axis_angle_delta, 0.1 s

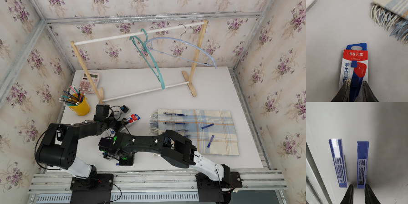R 107 131 14, -1 -5 -100, 100 -1 -1, 18. L 315 165 37, 44 -55 -71, -78 -63 1, 20. Camera -129 -7 923, 54 1 -84, -1 -100 -2

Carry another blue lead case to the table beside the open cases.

right position: 1.4 -5.6 4.2; rotation: 0.11 -0.05 -0.99 11.7; gripper: 1.7
left position: -1.3 0.7 2.9; rotation: -0.24 -0.32 -0.92 3.0; gripper: 2.0
